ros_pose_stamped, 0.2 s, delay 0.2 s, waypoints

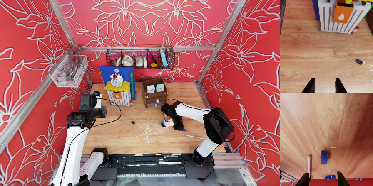R 209 -227 62, -3 -40 -91, 100 -7 0, 42. L 230 301 270, 65 -1 -76, 0 -100 1, 29. Camera -153 63 862, 66 0 -75, -1 -100 -1
right_pose: {position: {x: 0.2092, y: -0.2272, z: 0.0619}, orientation: {x: 0.715, y: 0.668, z: -0.151, w: 0.141}}
right_gripper: {position: 0.0421}
left_pose: {position: {x: 0.2297, y: 0.3012, z: 0.2696}, orientation: {x: 0.939, y: 0.001, z: 0.344, w: 0.003}}
left_gripper: {position: 0.0289}

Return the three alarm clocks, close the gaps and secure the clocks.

right_pose: {position: {x: 0.2179, y: -0.2392, z: 0.0295}, orientation: {x: 0.716, y: 0.670, z: -0.131, w: 0.148}}
right_gripper: {position: 0.0428}
left_pose: {position: {x: 0.2302, y: 0.3013, z: 0.2688}, orientation: {x: 0.940, y: 0.002, z: 0.341, w: 0.004}}
left_gripper: {position: 0.0295}
